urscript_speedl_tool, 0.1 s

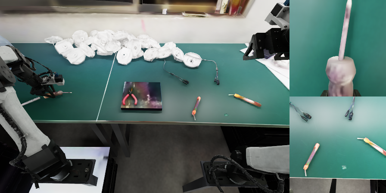R 364 241 352, 1 87 49, 100 0 -2, 94. L -494 528 448, 25 97 5, 26 -2 -97, 25. Camera 547, -1 78 63, 100 1 0

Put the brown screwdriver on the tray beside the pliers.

speedl(in_tool([0.000, 0.000, 0.000, 0.00, 0.00, 0.00]), a=5) # right
rq_move(0) # right
speedl(in_tool([0.177, 0.048, -0.127, 0.13, 0.02, -0.47]), a=5) # left
rq_move(255) # left
